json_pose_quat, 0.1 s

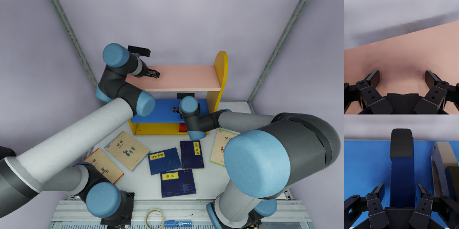R 487 -32 187, 58 1 -82, 1 -100 -1, 56. L 519 152 432, 65 -23 -73, -34 -94 0, 78. Camera -133 32 898, 64 1 -77, 0 -100 -1
{"right": {"position": [0.487, -0.032, 0.187], "rotation": [0.006, -0.953, -0.002, -0.303], "gripper": 0.056}, "left": {"position": [0.519, 0.152, 0.432], "rotation": [0.064, 0.916, -0.158, 0.364], "gripper": 0.078}}

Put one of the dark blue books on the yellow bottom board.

{"right": {"position": [0.461, -0.032, 0.191], "rotation": [0.005, -0.953, -0.003, -0.301]}, "left": {"position": [0.518, 0.152, 0.423], "rotation": [0.061, 0.919, -0.161, 0.355]}}
